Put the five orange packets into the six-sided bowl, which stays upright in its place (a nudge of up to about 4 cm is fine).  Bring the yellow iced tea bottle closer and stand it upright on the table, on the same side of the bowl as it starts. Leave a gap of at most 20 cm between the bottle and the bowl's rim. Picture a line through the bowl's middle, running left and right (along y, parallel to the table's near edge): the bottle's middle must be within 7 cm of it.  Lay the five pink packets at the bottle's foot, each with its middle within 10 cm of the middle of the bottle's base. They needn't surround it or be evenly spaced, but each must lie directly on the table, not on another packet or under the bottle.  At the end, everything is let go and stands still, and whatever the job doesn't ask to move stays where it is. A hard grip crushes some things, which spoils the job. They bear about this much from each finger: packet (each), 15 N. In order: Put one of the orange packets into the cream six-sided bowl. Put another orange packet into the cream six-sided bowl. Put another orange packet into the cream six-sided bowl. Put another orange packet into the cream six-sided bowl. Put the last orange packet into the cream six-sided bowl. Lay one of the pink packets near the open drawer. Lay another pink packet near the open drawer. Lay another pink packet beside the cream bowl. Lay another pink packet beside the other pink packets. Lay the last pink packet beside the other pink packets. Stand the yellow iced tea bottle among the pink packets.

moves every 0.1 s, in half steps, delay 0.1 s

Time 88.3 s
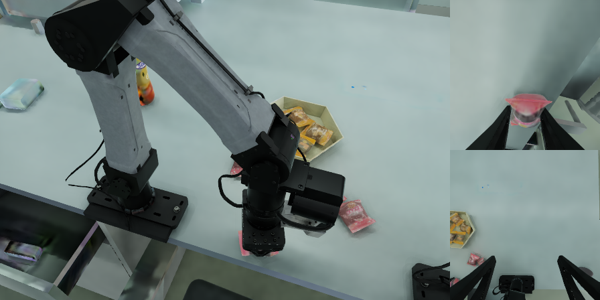C547 R634561353514589543595500470094 L515635317500600501498501400044

L501502498500500500495
L500502498500500500495
L500500498500500500495
L500500500500500500495
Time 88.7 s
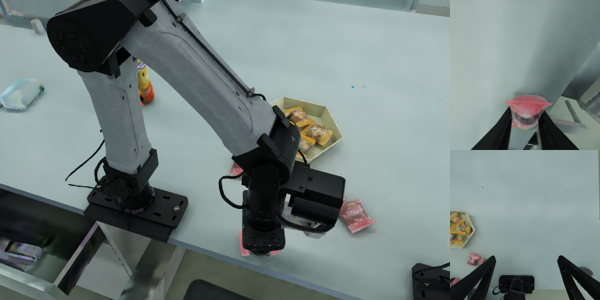C547 R634561353514589543595500470094 L515635317500600501497501400037

L500500500500500500495
L500500500500500500495
L500500500500500500495
L500500500500500500495
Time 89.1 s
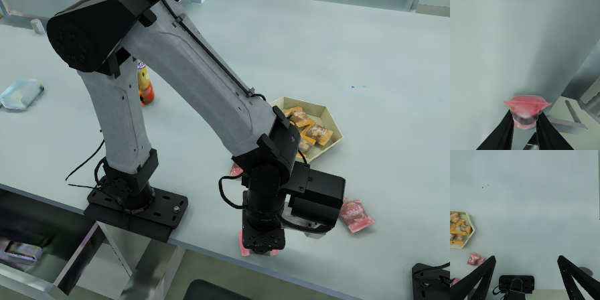C547 R634561353514589543595500470094 L515635317500600501497501400031

L500500500500500500495
hold
hold
L500500500500500500509
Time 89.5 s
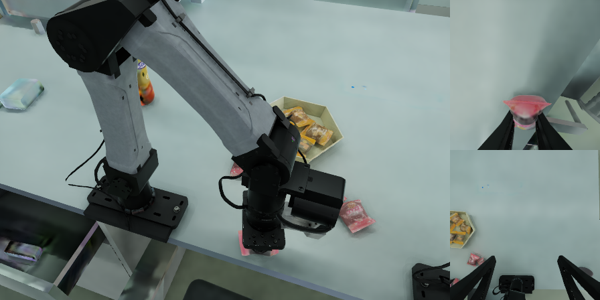C547 R634561353514589543595500470094 L515635317500600501497501400030

hold
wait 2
L500478500
L500456500
L499418504
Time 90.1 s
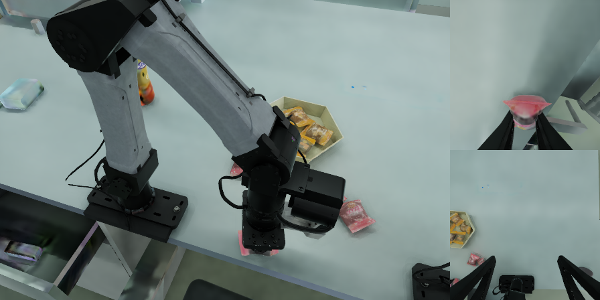C547 R634561353514589543595500470094 L514635317500600501497501400030

L499386506
L476392543498498499500
L445416577500496502500
L413454626502494508500
